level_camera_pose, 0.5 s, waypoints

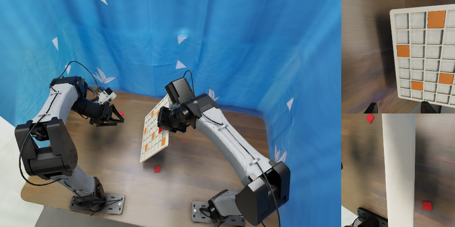R -17 627 356, -47 85 22, 87 49 -3, 7. L -192 670 395, 70 71 0, 71 -70 -10, 44. Camera 836, 2 84 55, 100 -2 0
R496657339453585522587549497007 L452667349570571500571430490044

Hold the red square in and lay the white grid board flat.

R519654337508591540595481523000 L442648348540587530591461490089
